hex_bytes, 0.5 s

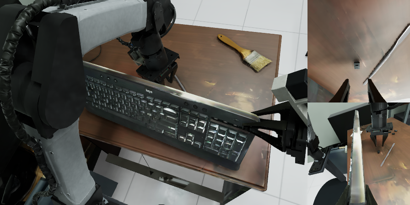R 116 401 159, -87 33 35, 44 23 87, 23. L -55 515 336, 12 99 -9, 70 -2 72, 30. Camera 570, -15 87 47, 99 17 0

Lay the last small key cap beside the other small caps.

800800800800800800DE880D7F58058018187F2AA1
